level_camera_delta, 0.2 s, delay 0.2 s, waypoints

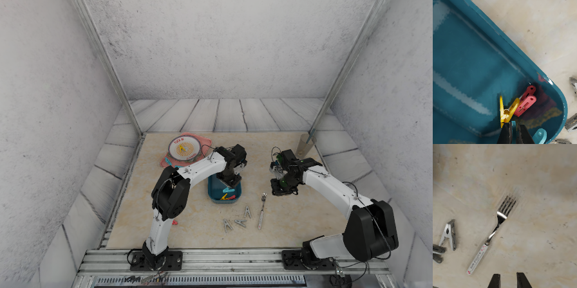R 262 759 385, -18 98 10, 97 16 19, 16. L 62 777 437, 16 98 6, 70 -7 -71, 3. Camera 879, -1 74 67, 100 1 0

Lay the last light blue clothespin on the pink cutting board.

R500500500501499500499 L501484502504499499497
